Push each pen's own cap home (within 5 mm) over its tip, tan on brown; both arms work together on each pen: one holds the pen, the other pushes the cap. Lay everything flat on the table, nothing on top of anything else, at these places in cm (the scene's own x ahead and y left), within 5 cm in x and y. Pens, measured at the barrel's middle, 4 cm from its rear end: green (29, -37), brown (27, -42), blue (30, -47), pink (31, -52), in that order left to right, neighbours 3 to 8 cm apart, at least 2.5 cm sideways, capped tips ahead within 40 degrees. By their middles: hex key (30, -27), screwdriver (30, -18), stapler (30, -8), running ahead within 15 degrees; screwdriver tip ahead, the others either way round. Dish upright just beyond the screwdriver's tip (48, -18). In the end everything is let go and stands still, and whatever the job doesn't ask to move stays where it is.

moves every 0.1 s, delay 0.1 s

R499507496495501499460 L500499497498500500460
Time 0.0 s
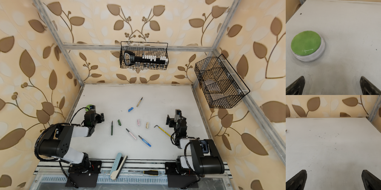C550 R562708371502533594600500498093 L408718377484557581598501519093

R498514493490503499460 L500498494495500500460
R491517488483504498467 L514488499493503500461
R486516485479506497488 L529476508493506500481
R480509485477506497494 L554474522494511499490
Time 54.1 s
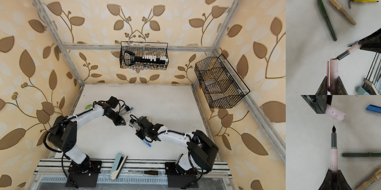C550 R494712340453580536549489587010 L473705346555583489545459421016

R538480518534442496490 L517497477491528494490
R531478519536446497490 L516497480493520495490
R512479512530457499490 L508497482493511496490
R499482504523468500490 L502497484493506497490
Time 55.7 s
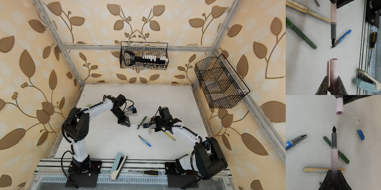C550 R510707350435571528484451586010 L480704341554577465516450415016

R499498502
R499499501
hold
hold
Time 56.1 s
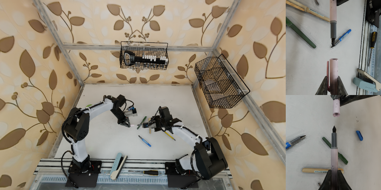C550 R510706350435570529484450585010 L480704341554577465516450415016

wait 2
L503502501501499499490
L506504501501498498490
L507504500
L508502500
L508499500
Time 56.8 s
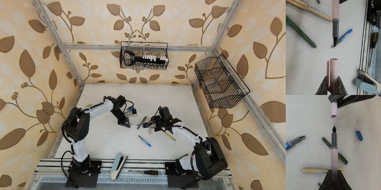C550 R510706350435570529485450585010 L480706341554577465517450415016

L506498500
L504498500
L504498500
L503498499
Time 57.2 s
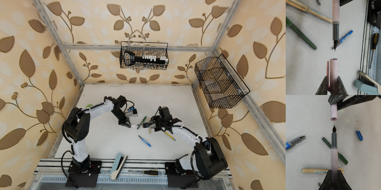C550 R510706350435570529485450585010 L481706341554577466517450415016

L503498499
L502498499
L501497500
L501498500
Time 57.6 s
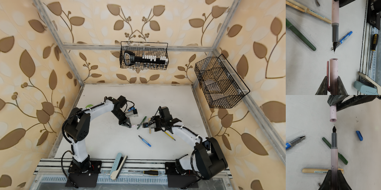C550 R510706350435570529485450585010 L482706340555576466517450415016

L500498500
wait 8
L503497501
L507496501500501500490
L511496503
L514496505
L520498507
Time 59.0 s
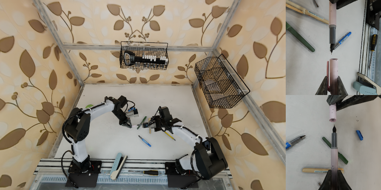C550 R510706350435570529485450586010 L483705340555576466517450415016

L526500506
R502502500 L532501506
R503503500 L534502507
R492502501501502499490 L537502508
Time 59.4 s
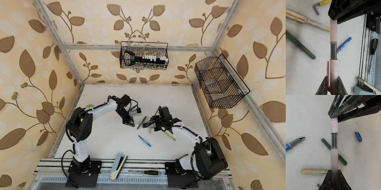C550 R509705350434569529484450585010 L489704342554577466518450415016

R481501501502502499490 L540501508
R474501498501502499490 L539501508
R466499494499499502490 L542499508500501496490
R467493493500496505490 L541495508502502493490
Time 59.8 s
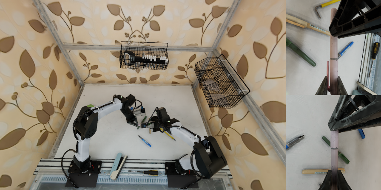C550 R509709350441574532486452587010 L493707343549580464522449417016

R469486494501494508490 L540491508504502489490
R487481497503491511490 L522488506506503486490
R505479501503490512490 L504487503506503485490
R503479500503490512490 L504488502506503485490
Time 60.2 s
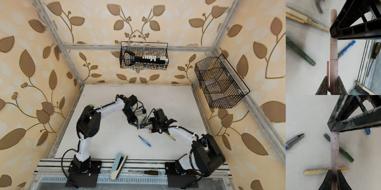C550 R509711350445577532487454588010 L494708342546581463525448418016

R498480498503491511490 L504487502505503487490
R496486498503494507490 L503490502503503492490
R497491499502496504490 L503494501502503494490
R498492499502497504490 L503495501502504495490
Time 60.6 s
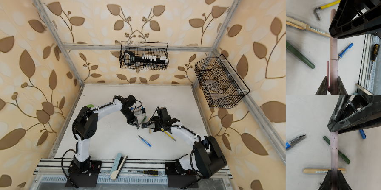C550 R509708350438573529485452587010 L495706342552578466521449416016

R497492499502497504490 L503495501502504495490
R497493499502497504490 L503495501502503495490
R497495499501498503490 L503496501502502497490
R498496499 L502497501
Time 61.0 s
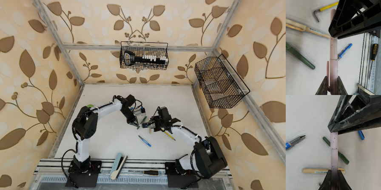C550 R509707350437572529484451586010 L495706343554577465518449416016

R498498499 L502498501
R498498499 L502498501
R498499499 L502499501
R498499499 L502499501
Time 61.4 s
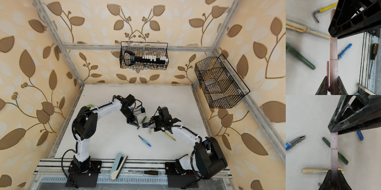C550 R509706350435571529485451586010 L495705343554577465517450415016

R498499499 L502499501
R498499499 L502499501
R498499499 L502499501
L502499501
L502499501
L502499501
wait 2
L501499501500500500526
L501499501500500500526
L500499501500500500521
R504506500499502497490 L495502500498499502500
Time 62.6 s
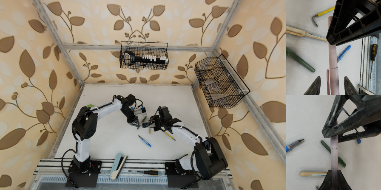C550 R507704350432567529485449584010 L497704343556575466514451414040

R506509499498503495490 L483496501496498505500
R507509499498503495490 L475489502495498506500
R507509499498503495490 L474484506496498505540
R507509499498502495490 L472483511498497504540
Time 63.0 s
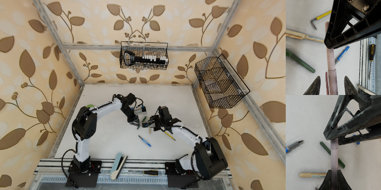C550 R507704350432567529485448584010 L496701344557575466512451414050

R512509503497509495490 L477490506497498505523
R516509506496515495490 L482496500496498505500
R526509511492530496490 L486502495495499506500
R535506515490543497490 L486505494495498506500
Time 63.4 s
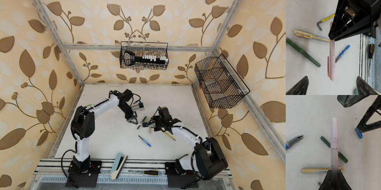C550 R511707351438571533491452587010 L493697348558575468512453413081

R541505518487554501490 L487505495495498506500
R544505518485561505490 L487505496496498506500
R545507518484564510490 L489504496496498505500
R546507517485566513490 L491504498498498504500
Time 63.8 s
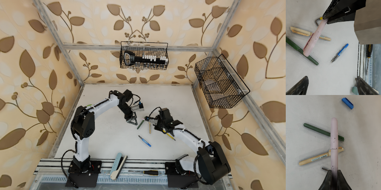C550 R522709355459577549534463587010 L492697346556575465513450414081

R546505518488567516490 L493504500499499503500
R546504520490568518490 L495504500
R543507524494567522490 L497504499
R540510527497566524490 L498503499
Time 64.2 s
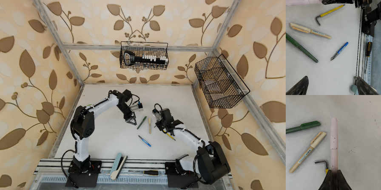C550 R535712359485581556587484546010 L490697346555576465515450415081

R528520526502550520490 L499503500
R517530524505536516490
R509531516506521509490
R506526511505512505490
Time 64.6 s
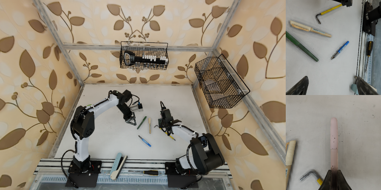C550 R541722362497583556600498510010 L490697346555576465516450415081

R505512512506507502490
R504506513505504501490
R504504510504503500490
R505503507502503499490
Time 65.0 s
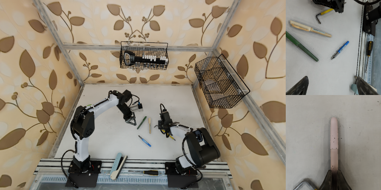C550 R542727362498582557600501503010 L490698346555576465516450415081

R506503504
R506502504
R506502504
R506502504
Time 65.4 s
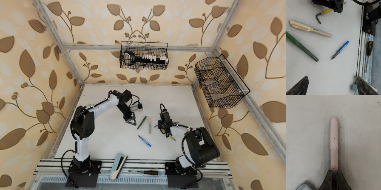C550 R542728363498581558600501503010 L490698346555576465516450415081

R505502503
R504502502
R503502500
R502501499
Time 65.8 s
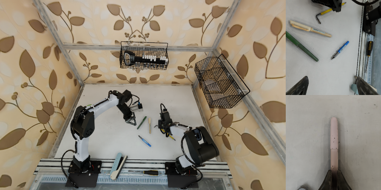C550 R543728364499581559600500501010 L490698346555576465516450415081

R501501499
R500501498
R500501498
R500501498
R500501498
R500501498
R500501498
R500501498
R500501498499499500524 L500501499503498500500
R500501498499499500524 L501502499506496500500
R500500499500499500519 L497504491510491501500
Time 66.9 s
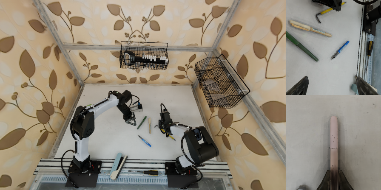C550 R543728364500581558600499500023 L489699345554576465516450415081

R498497502 L496502487513487502500
R500491499500499500500 L492502476514482504500
R501486494497499499500 L492502474514479505500
R500470484493494501500 L487507471513475508500
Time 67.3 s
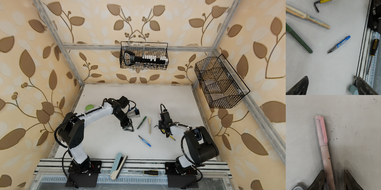C550 R544729362501583556600498501032 L484701335553581477526458413081

R497453479491488504500 L484510470513472510500
R496452466490469507500 L480512466513468512500
R496464450487452508500 L478512464514464512500
R503483446488442500500 L477511462512462512500
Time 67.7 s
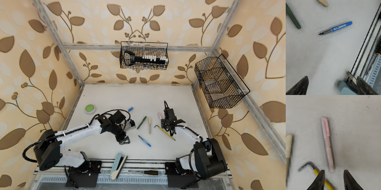C550 R546716357492586551599501513032 L477706317545589495547472416081

R504492451492437494500 L476512462511461512500
R500503463496444494500 L477512462508461512500
R498511471498452495500 L474513461506461513500
R493515481499467498500 L473513461504460513500
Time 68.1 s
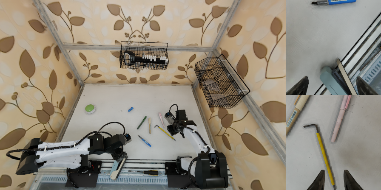C550 R551716343477591533582500558032 L471709298533594512566486427081

R492519486499479500500 L473513460503460512500
R492513491499488502500 L478512467503462510500
R492505498501493503500 L485507473503465507500
R492499502502496504500 L495500485504471502500
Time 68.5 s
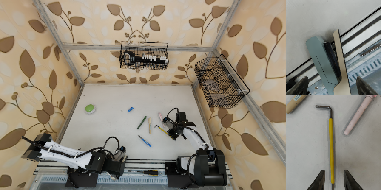C550 R551721338474593525568500573032 L463715281515597518583497445081

R493498502502497504500 L499498492504477500500
R493498501501497504500 L501498500505484500500
R493499500501498504500 L501498504505489500500
R494499500501498504500 L502497506505493500500
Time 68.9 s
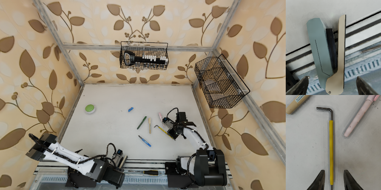C550 R551721339473593526567499574032 L463715277511597519592497461081

R496500500 L502497506505495500500
R498499500 L502497506505497500500
R499500500 L502497506505497500500
L501497505504498500500
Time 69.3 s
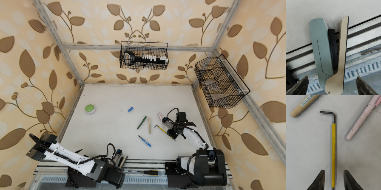C550 R549720339469592526566501575032 L463715277511597521593497464081

L500498504503499500500
L500499502
hold
hold
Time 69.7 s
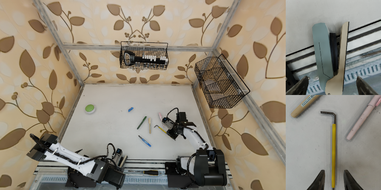C550 R549721339469592526566501576032 L463714278510596524594498466081

hold
hold
R497505507502501499500 L503508501499499498500
R494510514504502499500 L507517502498497497500
R490518515503502499500 L506528505499497497500
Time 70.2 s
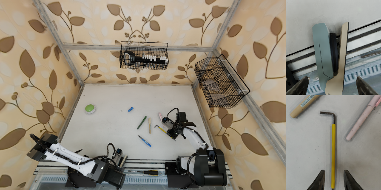C550 R549721339469591527566500575032 L463715278511596524594498466081

R489523515 L503537508499498499500
R492521511500502499500 L500531508500499500500
R495516508499503498500 L500523506500500500500
R498508507501503498500 L502513503
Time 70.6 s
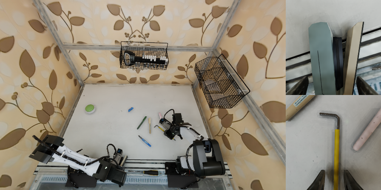C550 R545729341468592525565502576032 L463724281508596525595500469081

R500503505501502498500 L501508502
R502503502 L500506502
R502503501 L498505502
R502503501 L497505502
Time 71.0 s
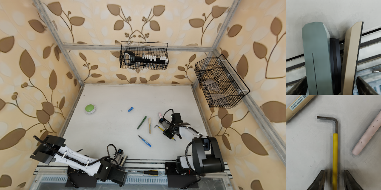C550 R545729342468591526566501575032 L464725281510596525595498469081

R502503501 L497505503
R502503500 L498504502
R502502500 L499502501
R502502499
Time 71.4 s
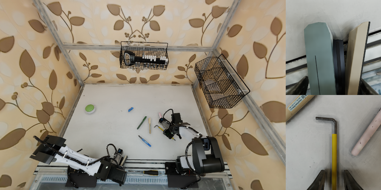C550 R545729342469591527566501575032 L463726281509596525595499468081

R502502499
R502502499
R502502499
R502502499
R502502499
R502502499
R502503499499501498467 L500500500500500500460
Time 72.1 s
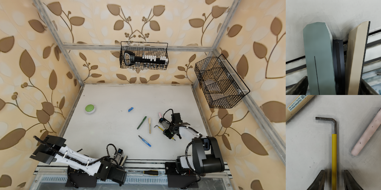C550 R545729343469591527566501575032 L463726281509596525595499468081

R502503499499501498467 L500501500500500500460
R502503498499500499486 L500500500500500500460
R502500496498500499493 L499500500500500501460
R503491490495500498493 L493490501500500504460
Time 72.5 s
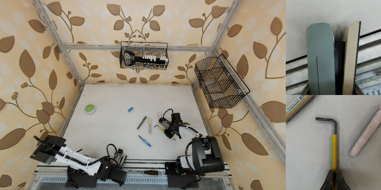C550 R545729343469591527567500575007 L463726281510596525595498468051

R503482483492500498493 L487480503501500506460
R497459492496504497493 L488462513500498503490
R488438507503508497493 L496447521499497497490
R465441522508517498493 L492455538498495496490
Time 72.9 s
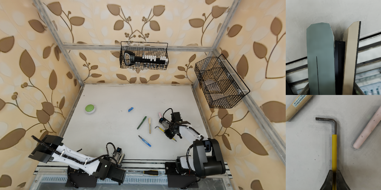C550 R545724340472593523567502574007 L461721284507596526595502470051

R449457527508527499493 L481471549499495499490
R435481521502535500493 L473489555500496502490
R430491523500541502493 L474496552500499502490
R431489527502544503493 L479498549499501501490
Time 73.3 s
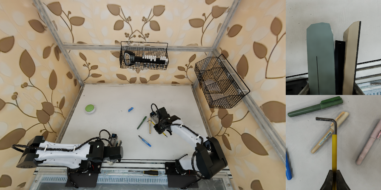C550 R526715345480594529577496564007 L455712301506596527599498484051

R433485529505545504493 L485497550500502499490
R438484527505543504493 L488496554501503497490
R441485524504540503493 L490495558502503496490
R442490523504537504493 L489494567503502496490
